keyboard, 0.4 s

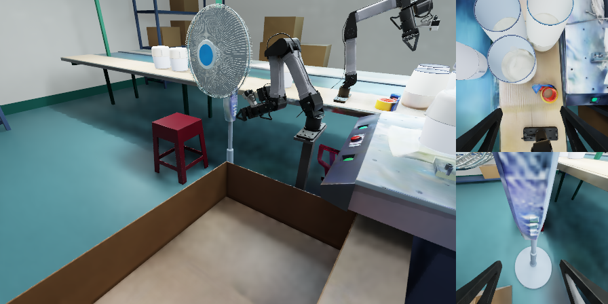R 91 449 1239, -62 45 64, 72 0 69, 92. L 968 111 1327, 38 88 -27, -57 0 -82, 92. Camera 421, 0 49 87, 100 -1 0

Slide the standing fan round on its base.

R> s1
